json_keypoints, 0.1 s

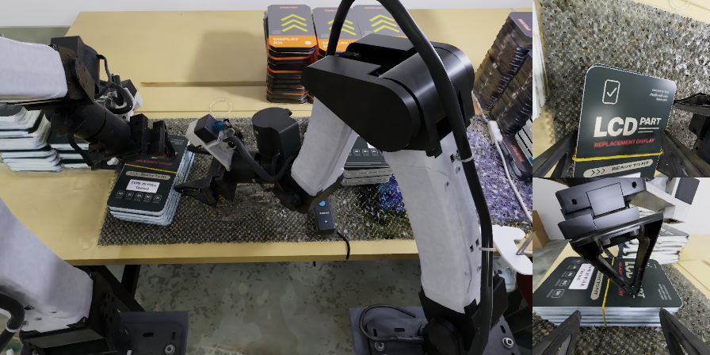R 296 147 53, 18 96 -21, 98 -18 5, 84. L 311 220 61, 28 -29 -91, 0 -95 30, 89. Camera -103 16 547, 60 -2 -80, -2 -100 0
{"right": {"points": [274.3, 31.7, 77.6, 245.0, 156.1, 49.9, 347.4, 137.8, 55.2]}, "left": {"points": [277.4, 255.3, 170.9, 311.2, 168.3, 77.8, 311.0, 272.4, 44.6]}}

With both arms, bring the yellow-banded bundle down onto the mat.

{"right": {"points": [274.7, 35.9, 72.8, 246.2, 159.7, 41.5, 348.9, 139.8, 43.7]}, "left": {"points": [277.8, 247.9, 174.0, 312.4, 157.4, 85.0, 312.5, 258.9, 47.5]}}
